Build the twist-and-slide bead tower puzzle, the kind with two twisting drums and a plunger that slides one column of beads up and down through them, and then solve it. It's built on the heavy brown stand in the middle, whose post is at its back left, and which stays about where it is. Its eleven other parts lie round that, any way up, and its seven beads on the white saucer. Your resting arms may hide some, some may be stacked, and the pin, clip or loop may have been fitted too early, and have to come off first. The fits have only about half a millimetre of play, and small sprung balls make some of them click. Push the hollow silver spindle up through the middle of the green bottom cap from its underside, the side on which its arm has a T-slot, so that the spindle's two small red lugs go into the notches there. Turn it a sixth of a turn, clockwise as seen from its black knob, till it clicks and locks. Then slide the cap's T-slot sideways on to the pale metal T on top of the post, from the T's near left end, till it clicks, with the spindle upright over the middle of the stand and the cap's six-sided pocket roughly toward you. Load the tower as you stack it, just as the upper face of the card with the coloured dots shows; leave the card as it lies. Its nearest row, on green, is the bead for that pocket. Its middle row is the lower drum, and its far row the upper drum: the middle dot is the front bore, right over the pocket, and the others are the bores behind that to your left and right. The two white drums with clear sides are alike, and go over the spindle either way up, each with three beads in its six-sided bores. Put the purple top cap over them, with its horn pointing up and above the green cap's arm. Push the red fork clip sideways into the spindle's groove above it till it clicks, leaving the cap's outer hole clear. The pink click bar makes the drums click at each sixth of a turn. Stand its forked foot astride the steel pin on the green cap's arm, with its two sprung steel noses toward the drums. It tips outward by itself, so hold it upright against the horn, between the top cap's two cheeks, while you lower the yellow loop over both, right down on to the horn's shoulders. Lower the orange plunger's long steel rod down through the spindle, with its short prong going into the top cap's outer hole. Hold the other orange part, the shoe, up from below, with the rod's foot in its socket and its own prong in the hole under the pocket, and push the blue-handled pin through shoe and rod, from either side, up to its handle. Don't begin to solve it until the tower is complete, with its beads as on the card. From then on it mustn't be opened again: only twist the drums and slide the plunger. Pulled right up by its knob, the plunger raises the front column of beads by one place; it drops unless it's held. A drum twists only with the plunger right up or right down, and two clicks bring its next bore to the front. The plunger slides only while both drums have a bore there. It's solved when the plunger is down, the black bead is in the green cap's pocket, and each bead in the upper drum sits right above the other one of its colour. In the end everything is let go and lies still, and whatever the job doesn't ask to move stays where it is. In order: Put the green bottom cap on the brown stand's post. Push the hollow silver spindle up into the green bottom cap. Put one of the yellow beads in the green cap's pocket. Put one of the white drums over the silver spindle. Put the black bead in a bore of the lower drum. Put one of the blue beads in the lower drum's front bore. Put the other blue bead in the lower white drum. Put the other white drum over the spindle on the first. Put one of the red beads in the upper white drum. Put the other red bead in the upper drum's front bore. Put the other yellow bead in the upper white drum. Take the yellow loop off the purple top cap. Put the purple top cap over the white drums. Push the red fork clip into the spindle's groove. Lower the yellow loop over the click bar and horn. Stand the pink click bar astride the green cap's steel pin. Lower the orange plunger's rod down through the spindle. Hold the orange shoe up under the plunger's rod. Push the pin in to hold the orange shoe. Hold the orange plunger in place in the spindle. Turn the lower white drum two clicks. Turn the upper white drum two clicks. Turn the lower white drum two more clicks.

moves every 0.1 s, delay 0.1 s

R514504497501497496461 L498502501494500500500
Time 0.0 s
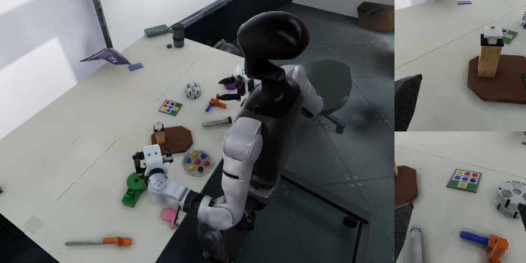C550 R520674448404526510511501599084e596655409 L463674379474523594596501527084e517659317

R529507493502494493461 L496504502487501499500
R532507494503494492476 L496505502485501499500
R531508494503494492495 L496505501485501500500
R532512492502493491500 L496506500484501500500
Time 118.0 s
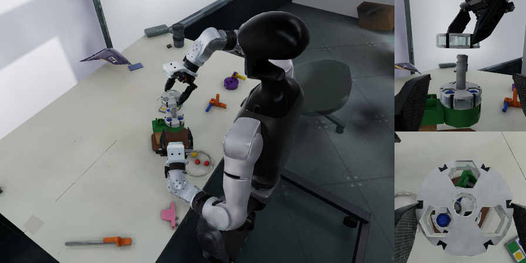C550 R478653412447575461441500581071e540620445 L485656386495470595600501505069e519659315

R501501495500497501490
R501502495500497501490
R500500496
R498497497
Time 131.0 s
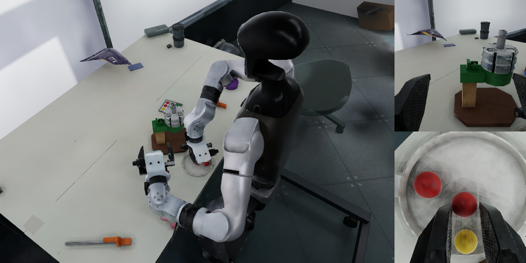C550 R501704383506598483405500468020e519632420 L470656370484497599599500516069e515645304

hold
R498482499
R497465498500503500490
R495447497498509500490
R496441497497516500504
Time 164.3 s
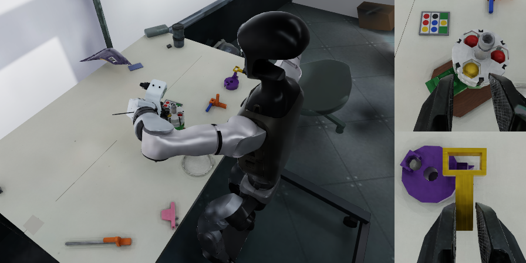C550 R554689496451583526548501588014e578625446 L475655404526570567593500464027e481606334

R503494466496482510490
R502503466496480507490
R502510467498479503490
R502509479499486500490
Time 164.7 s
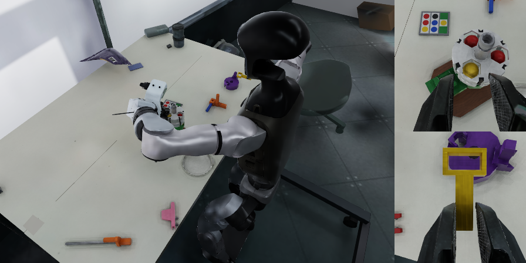C550 R556689484440579510529510595014e582623444 L475655404526570567593500464027e481606334

R502515482501488496490
R500519484502490494490
R500521484503489493490
R500516488502492495490
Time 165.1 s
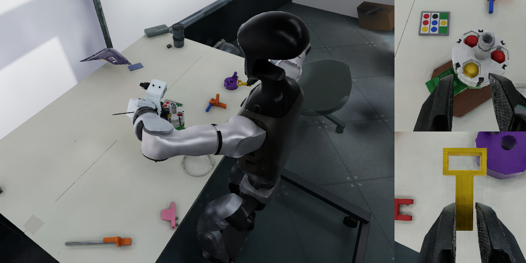C550 R556693479441581503516509598014e583625444 L475655404526570567593500464027e481606334

R500514490502493495490
R499512492502495495490
R499511492502495495490
R500511492502496495490
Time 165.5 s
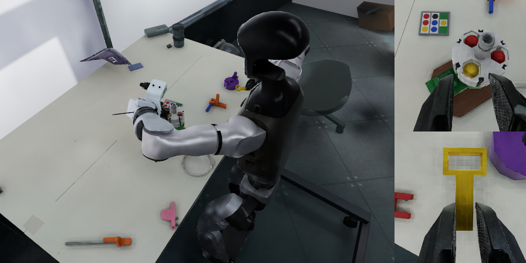C550 R555698476445584501508504600014e582626444 L475655404526570567593500464027e481606334

R500511493502497495490
R500510493501497496490
R500510493501497496490
R501508494501497497490
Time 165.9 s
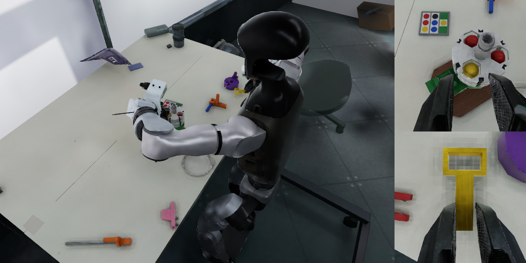C550 R554701475449586503505500600014e581626445 L475655404526570567593500464027e481606334

R501505495500498497490
R501504495
R502503496
R503502497
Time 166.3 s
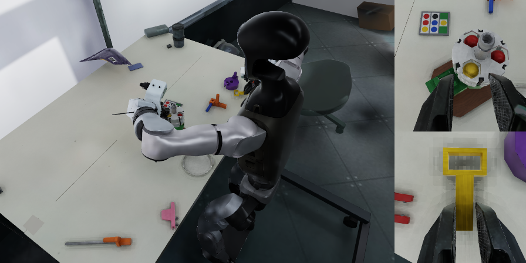C550 R553702474450587503504499600014e581626445 L475655404526570567593500464027e481606334

R502501497
R502501498
R502501499
hold
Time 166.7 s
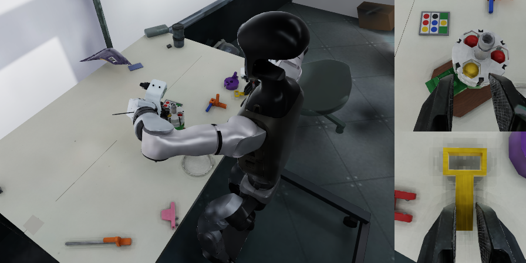C550 R554702474451587502503500600014e581626445 L475655404526570567593500464027e481606334

hold
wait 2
R500503500
R500506500500499500490
R500507500
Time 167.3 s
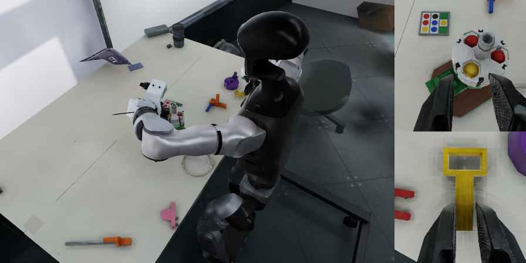C550 R554703474452587502504500600014e581627445 L475655404526570567593500464027e481606334

R500506500
R500504500
R500504500
R500503499
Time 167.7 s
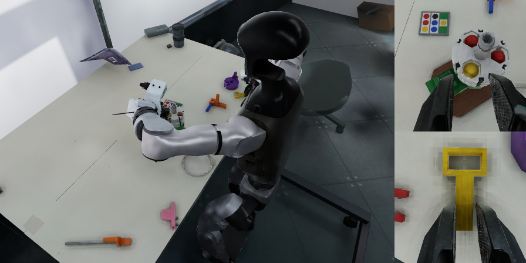C550 R554705474452587502503499600014e580629445 L475655404526570567593500464027e481606334

hold
hold
hold
R499501499499499501514
R499501499499499501512
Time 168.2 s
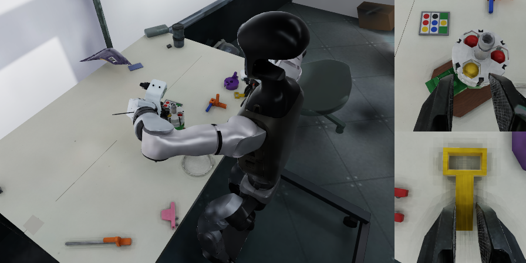C550 R554705474451587502503499600015e580630444 L475655404526570567593500464027e481606334

R500500500500500500509
hold
hold
hold
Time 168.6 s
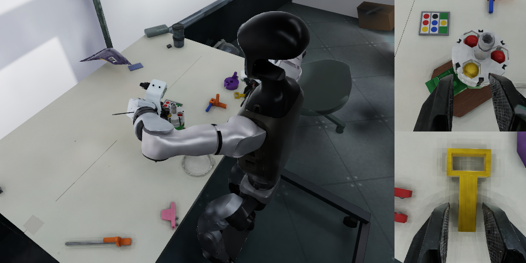C550 R554706473451587501502500600025e580630444 L475655404526570567593500464027e481606334

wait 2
R506489501
R512479501
R514473499499501501540
R512472498499503503540
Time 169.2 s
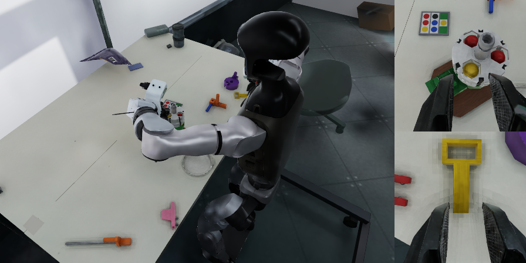C550 R558701475453588502503499600032e582625444 L475655404526570567593500464027e481606334

R508478500501510503540
R504483503502517504525
R499489504502521504513
R499491505502522504500
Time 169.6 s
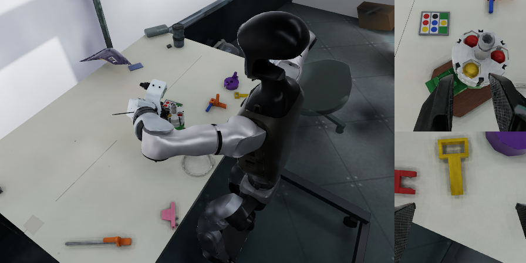C550 R561693475451587510516498599082e584617443 L475655404526570567593500464027e481606334

R497493505502522504500
R495494505502523504500
R492496505503523504500
R489496505503522504500
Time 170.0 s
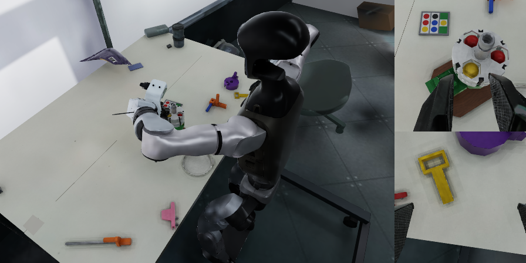C550 R561691477453584526542495591084e585613442 L475655404526570567593500464027e481606334

R486497505503522505500
R485497505503522505500
R483499505504522505500
R482500505504522505500
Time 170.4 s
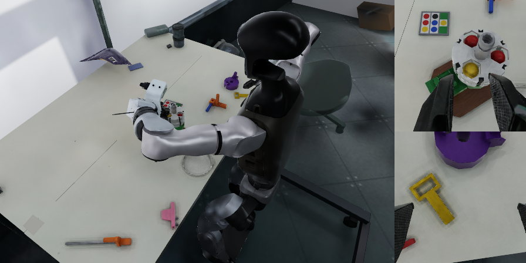C550 R557690479458581540562494578084e584611442 L475655404526570567593500464027e481606334

R483500503503519504500
R485499503503516504500
R484500503503516504500
R482501503504517505500
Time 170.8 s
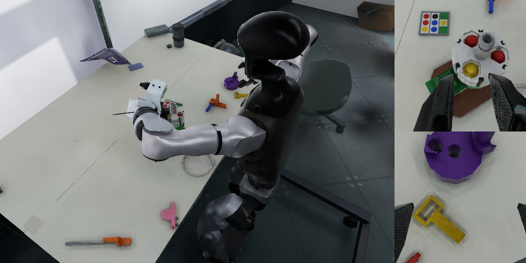C550 R553691481466578553579493561084e584613443 L475655404526570567593500464027e481606334

R471494508506518509500
R465490511509518510500
R480494506505513506500
R484495505505513505500
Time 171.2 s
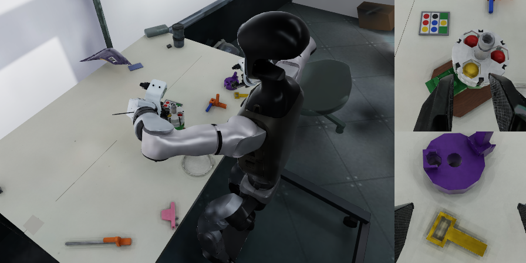C550 R548693481477575562591494540084e586622443 L475655404526570567593500464027e481606334

R486497505506513504500
R485498504505512505500e499527496
R489497505506511504500e500526494
R489495507506512504500
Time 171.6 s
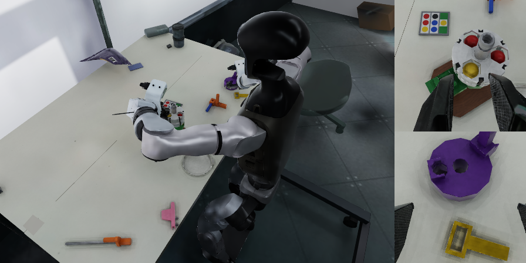C550 R545695481487571569597496523084e584631442 L475655404526570567593500464027e481606334

R487494507507513504500
R489496506507515504500
R491498506508516505500
R494497505506511503500e493520493
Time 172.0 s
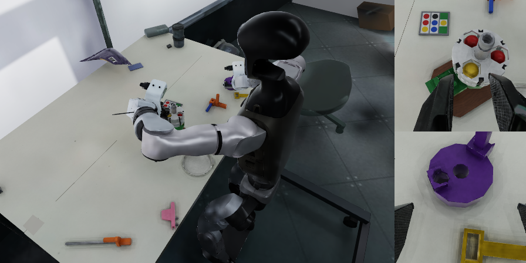C550 R542696482496568573600497508084e582639441 L475655404526570567593500464027e481606334

R496495504504505502500e498511495
R496492504503500502500
R494492503503499503500
R494494501502499503500
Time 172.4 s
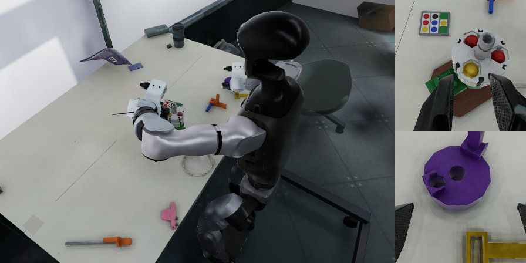C550 R543697483503565576600498498084e580644439 L475655404526570567593500464027e481606334

R493494501502499503500
R494496500
R496497500
R497499500
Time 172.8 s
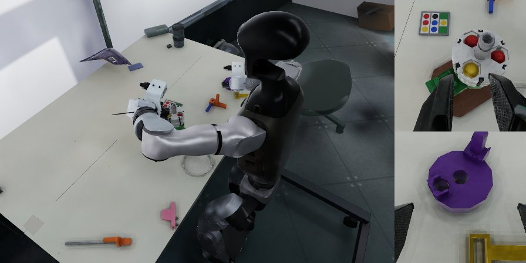C550 R542695483502564577600499499084e580644439 L475655404526570567593500464027e481606334

hold
hold
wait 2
R500506509
R500512516
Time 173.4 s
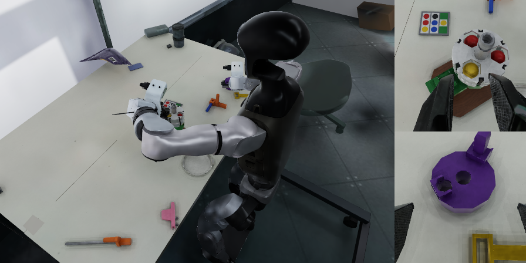C550 R541695484501564577600500499084e580644439 L475655404526570567593500464027e481606334

R501514516
R504514513
R503513511
R503512510e495510495
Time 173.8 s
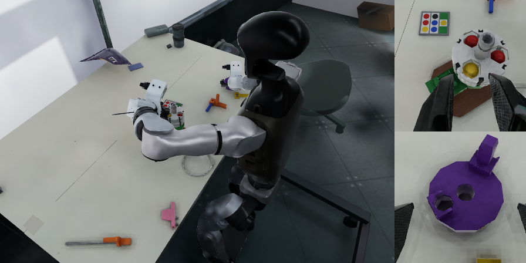C550 R541698489501563578600501498084e577646439 L475655404526570567593500464027e481606334

R503510508e496510494
R503505507
R503503508
R501505506
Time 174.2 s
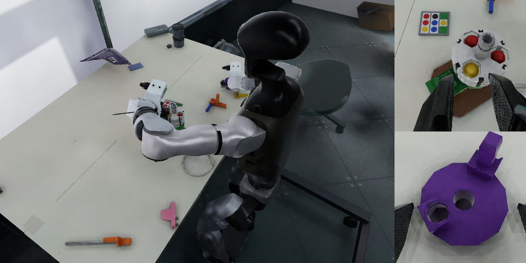C550 R541702492502564577600500498084e576649438 L475655404526570567593500464027e481606334

R500505506
R500506506
R500505503
R501503501
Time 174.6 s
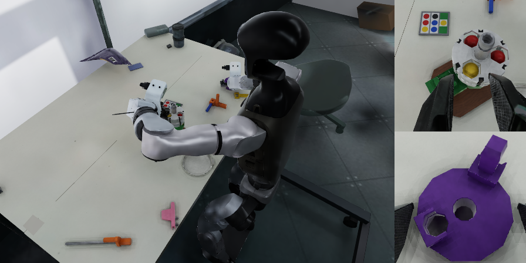C550 R541703494501564577600501498084e574649438 L475655404526570567593500464027e481606334

R501502499
hold
R500501499499500499472
R501502499499500499472
